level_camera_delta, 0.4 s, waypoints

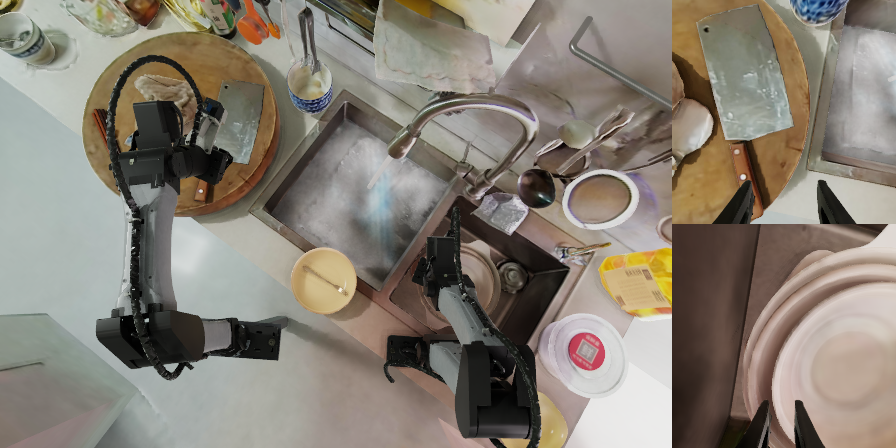R 252 982 76, 18 96 20, 91 -8 -40, 19. L -245 742 300, 20 87 45, 91 0 -41, 46. Camera 952, 0 98 20, 100 0 0

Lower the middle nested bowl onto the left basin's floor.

R500504503502500502501 L500500500500500500501
